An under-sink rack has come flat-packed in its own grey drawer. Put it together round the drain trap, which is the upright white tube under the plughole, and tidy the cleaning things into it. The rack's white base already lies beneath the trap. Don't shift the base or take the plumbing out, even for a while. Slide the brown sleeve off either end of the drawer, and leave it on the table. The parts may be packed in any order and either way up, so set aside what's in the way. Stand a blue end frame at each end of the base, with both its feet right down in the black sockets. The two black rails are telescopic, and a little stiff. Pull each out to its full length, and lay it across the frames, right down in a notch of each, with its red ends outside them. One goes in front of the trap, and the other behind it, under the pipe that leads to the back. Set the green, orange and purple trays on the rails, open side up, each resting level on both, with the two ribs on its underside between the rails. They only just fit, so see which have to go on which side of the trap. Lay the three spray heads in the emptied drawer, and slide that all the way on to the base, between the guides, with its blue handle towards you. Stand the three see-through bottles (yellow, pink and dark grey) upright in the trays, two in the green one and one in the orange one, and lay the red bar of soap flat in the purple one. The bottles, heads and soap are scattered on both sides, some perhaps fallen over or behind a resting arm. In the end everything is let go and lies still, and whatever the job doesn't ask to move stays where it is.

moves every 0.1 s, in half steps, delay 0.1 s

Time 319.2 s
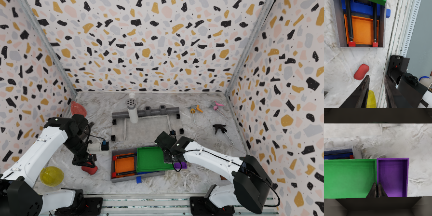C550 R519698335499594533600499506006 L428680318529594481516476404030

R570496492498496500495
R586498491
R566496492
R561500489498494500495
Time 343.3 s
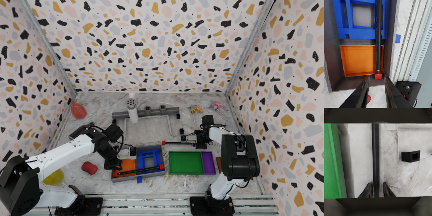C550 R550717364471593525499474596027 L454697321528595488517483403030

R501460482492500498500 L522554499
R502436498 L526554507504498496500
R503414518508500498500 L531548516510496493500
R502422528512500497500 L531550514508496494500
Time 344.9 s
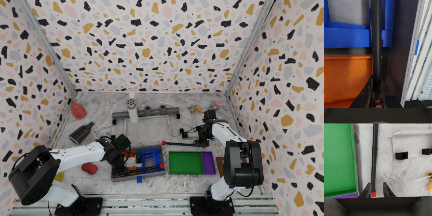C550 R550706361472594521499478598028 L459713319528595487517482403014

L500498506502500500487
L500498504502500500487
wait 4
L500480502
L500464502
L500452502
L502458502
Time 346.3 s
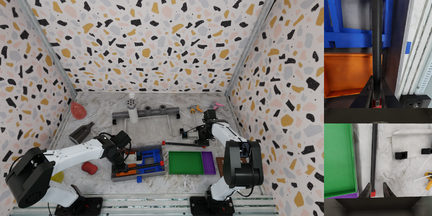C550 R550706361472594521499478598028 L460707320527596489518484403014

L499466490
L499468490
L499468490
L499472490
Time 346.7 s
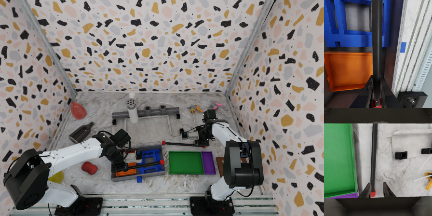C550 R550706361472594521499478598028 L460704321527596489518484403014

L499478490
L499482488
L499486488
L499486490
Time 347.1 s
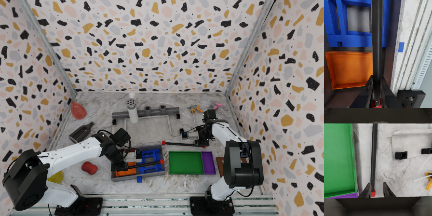C550 R550706361472594521499478598028 L460703321527596489518484403014

L499484490
L502486492
L504490494
L504496494
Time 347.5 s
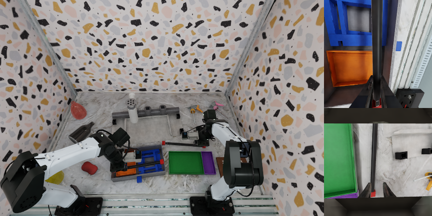C550 R550706361472594521499478598028 L459701320527596490518484403014

L502500494
L502500496
hold
hold
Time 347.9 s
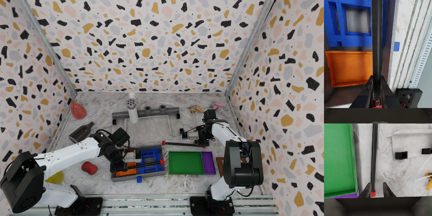C550 R550706361472594521499478598028 L460701319528595488517483403014

hold
R485496491498512500506 L491488527
R473492483496522502506 L485476551
R463488476494532502500 L478464575502502500490
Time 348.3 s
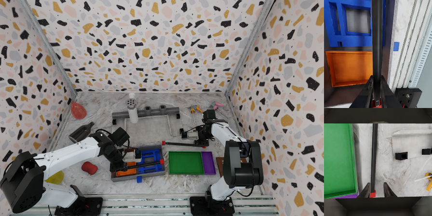C550 R549706361472594520500479598032 L459700321529595489518483403014

R465484474494540502500 L468476578500506502490
R467480476496544500500 L456488569496510504490
R471482476494546500500 L449496559492512506490
R471484476494548500500 L441512549492512504490
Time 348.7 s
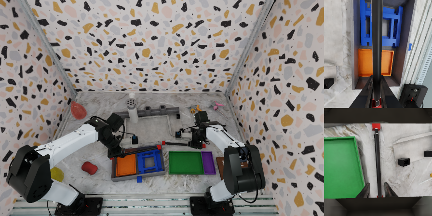C550 R541704357474594521513482598033 L455694336531595493520486403014

R473484475494550500500 L432526540494512504490
R472486473492550500500 L426536532494512502490
R474486471492550500500 L425544528494512502490
R474486473492550500500 L425548526494512502490
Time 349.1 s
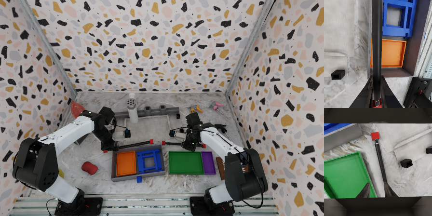C550 R534702353478595522530486594033 L444695344530595492520485403014

R475484475494550502500 L425552522496514502490
R475480477496550502500 L425556522496514502490
R473476479498550502500 L425562522498512502490
R471474482498550502500 L427566520496512502490
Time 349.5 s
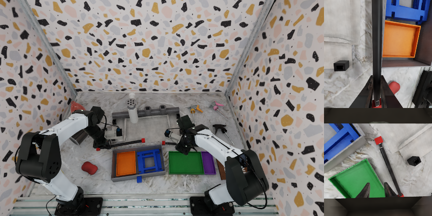C550 R528702348482596520547491588033 L433701349530595490518484403014

R463470482498556502500 L435574516496512502490
R455464482498562502500 L443582511496512504490
R451466479496566504500 L462580502496510504490
R451472475494568502500 L478580493496508504490
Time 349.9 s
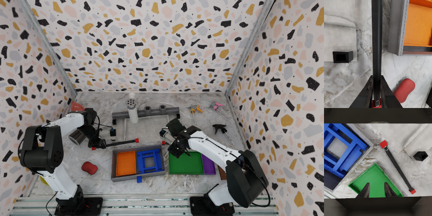C550 R519699343486597520564494577033 L424709353531595490517484403014

R455478474492572500500 L487558489494508504490
R454478472492572500500 L489542489494506504490
R457478476494572500500 L489528489494504506490
R461478478494572500500 L489524485494504506490
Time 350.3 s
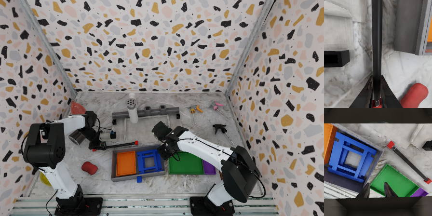C550 R509696337490598518582498557033 L423715354531595491514486402014

R467482480494572500500 L489524483492502504515
R473484483494568500500 L489524481490502505515
R488488493498554500500 L491520482490502505513
R492496498502540498500 L491516484492502504500
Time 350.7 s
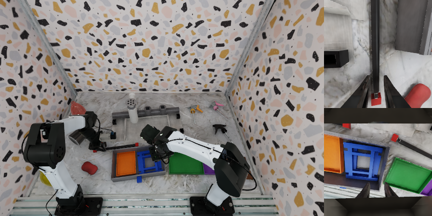C550 R501694332494599515595501531033 L422716353530595490514485402028

R494504500504528498500 L493510488
R492508500504520498500 L496506492
R492508504506514498500 L496506492
R492506506506512500500 L496506492
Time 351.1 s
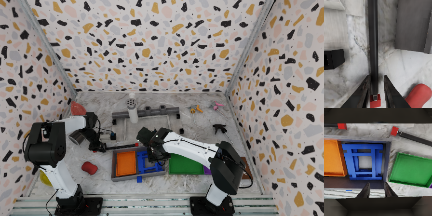C550 R499696330496599513598501519033 L422717353530595489513484402028

R490506507506512500500 L496506492
R490508507506510500500 L496506492
R490506509508510500500 L496506492
R495502510508508500500 L496506492
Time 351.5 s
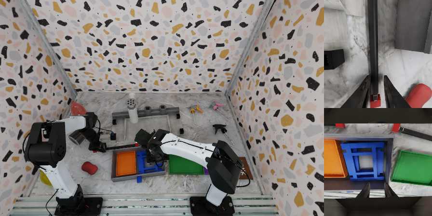C550 R497698329497599512599501516033 L422717353530595489513484402028

R499498512508506500500 L496506492
R503498514508506498500 L496506492
R503498514508504498500 L496506492
R503498514508504498500 L496506492
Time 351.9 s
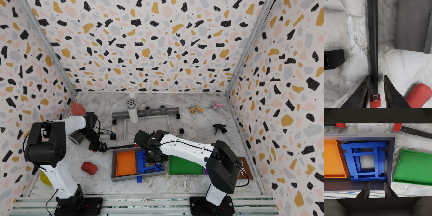C550 R497698329497599513599501515033 L422717353530595489513484402028

R503498512506504500500 L496506492
R501498510 L496506492
R500498506 L496506492
L496506492
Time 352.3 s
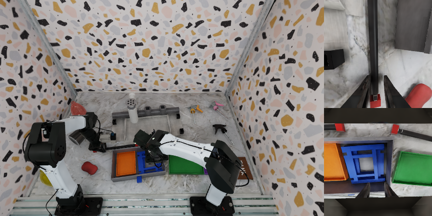C550 R497698330498599515599500513033 L422717353530595489513484402028

L496506492
L496506492
L496506492
R494526508500494500500 L496482492
R489554517500488500500 L496460492
R489560517500488498500 L496456492
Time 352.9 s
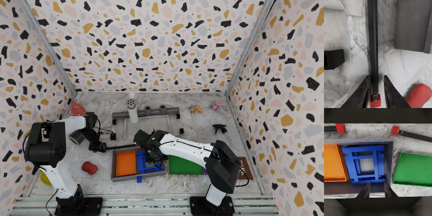C550 R496699331497599516599501514033 L422717352529595488513484402028

R495570514498488498500 L498432498
R493568516500490500500 L503412510
R495562514500492502500 L505418514508498498500
R495560512500494502500 L507436512508498498500
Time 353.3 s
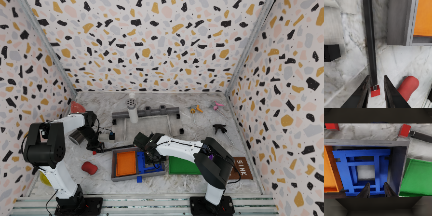C550 R495709333498599516598499518033 L421712351527595484513480403028

R496538506 L506460506506498498500
R498522504 L506470508506498496500
R500510500 L507470512508498498500
R504510498 L507470514508498498500
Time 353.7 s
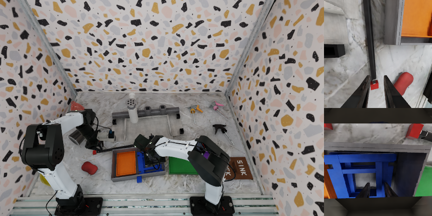C550 R494714335497599517598500519033 L421709350527595483513479403028

R508510496 L507472514508498498500
R510510495 L507478514508498496500
R508508496496498498467 L506488506
R504504496498498498467 L506498502
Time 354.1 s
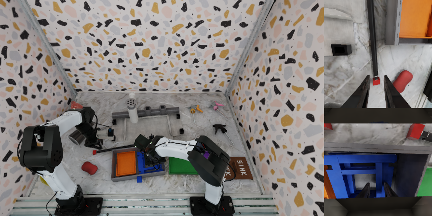C550 R494714335497599517598500519023 L421706352527595487513483402028

R502502496498498500487 L506500500
R500502496498498500489 L504500502
R500502496498498500489
R500502496498500500489
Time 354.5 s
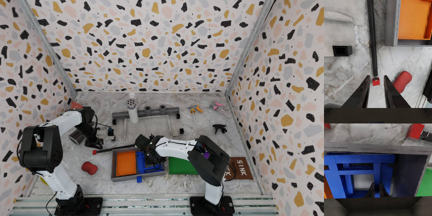C550 R495715335497599517598500520012 L421705352529595487513483402028

R500502496
R502502496
R500502496
R502502496
R500478496
R498458496
R494442496
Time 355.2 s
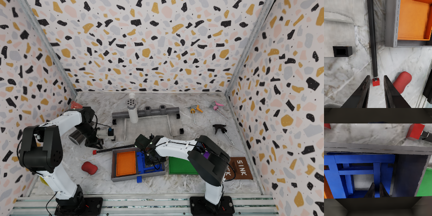C550 R495714335497599516598500520012 L421705352529595487513483402028

R492444498
R490440501
R490438501
R488434501502500506490
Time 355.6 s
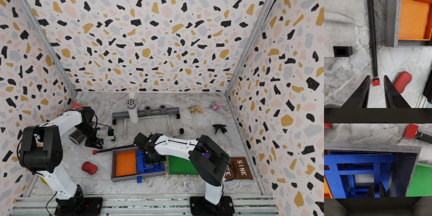C550 R495711334500599514598498520012 L421705352529595487513483402028

R486436501504500508490
R486440503504500508490
R488444503504500508490
R486444503504500508490
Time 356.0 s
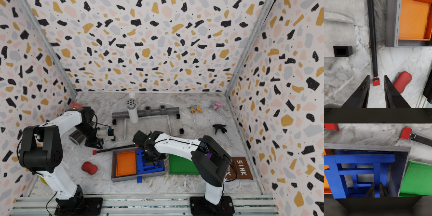C550 R495707334500599514598497520012 L421705352529595487514483402028

R486442503506500508490
R484446505506500508490
R486452505507500510490
R486456505507500510490
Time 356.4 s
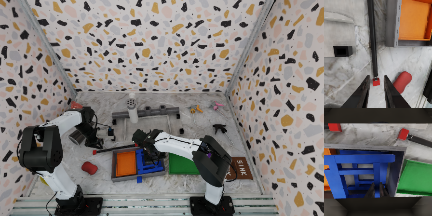C550 R495705334501599513598497520012 L421705352529595487514483402028

R486460505507500510490
R486460505507500510490
R486460505507500510490
R486466505506500508490
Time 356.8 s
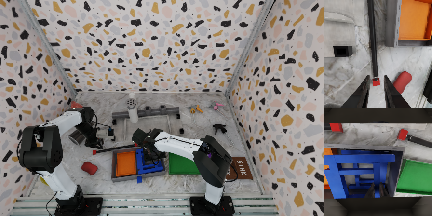C550 R494703334500599513598498520012 L421705352529595487514483402028

R488478503504500506490
R494494500
hold
hold
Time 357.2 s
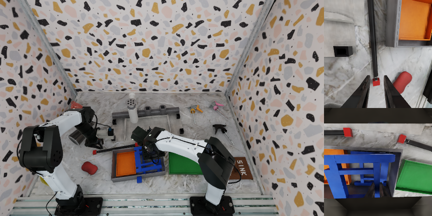C550 R493699335496599516598500520012 L421705352529595487514483402028

hold
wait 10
R490498501499506512490 L510490491496488494516
R478492501497510526490 L517478483491474486516
R468486502496512540490 L527466474487462481509
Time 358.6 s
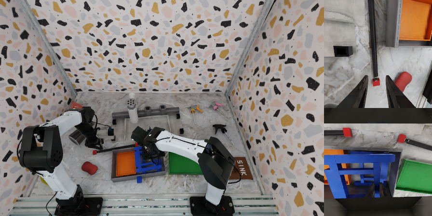C550 R492699334495599515598502519012 L422705352530595487515482403039

R462478502497514548490 L532458466485456475500
R456468506497516554490 L536450458484452473500
R451466511497516556490 L540448454482452471500
R448468509497516558490 L540450456480450471500
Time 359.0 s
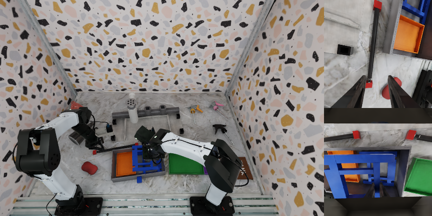C550 R489698334479597514597520512012 L424701350541591490533475409044

R446468509497514558490 L542452458480450471500
R445464511497514560490 L540452458480450469500
R443458515497514560490 L540452460480450469500
R453462515501510548490 L540450462482450469500
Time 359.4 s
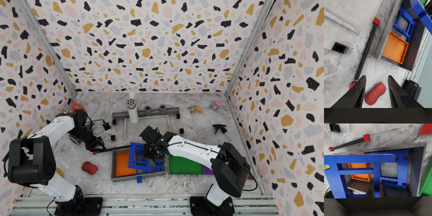C550 R484697334459590514591540503012 L429695345553585495549464421044

R463464512502506536490 L540452464482450469500
R473468512503502524490 L538452466482450469500
R480474509505500518490 L536452470484450469500
R486476509505500516490 L537454474484450469500
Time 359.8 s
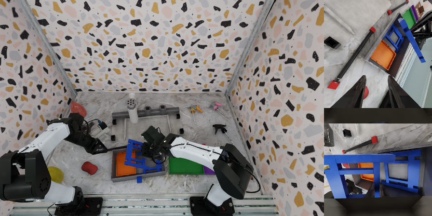C550 R480695334450585515586551499012 L433689340563577503562452438044

R488478509505500514490 L537454474484452469500
R490480509505500512490 L537456476484452469500
R494488506502500508490 L537456478484452469500
R496496502 L537460478484452469500
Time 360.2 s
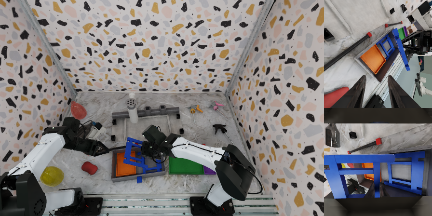C550 R479693335445582516583556500012 L437683336570570514568440458044

L535460480484452469500
L535464484484454469500
L531466488486454471500
L530472492486452471500
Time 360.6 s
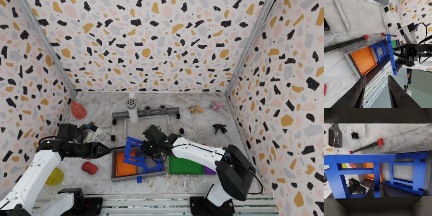C550 R479692335444581516582557500012 L441677332573562527568429480044

L526474497486452471500
L529484508489462479500
L527494519493472486500
L525498525498480492500
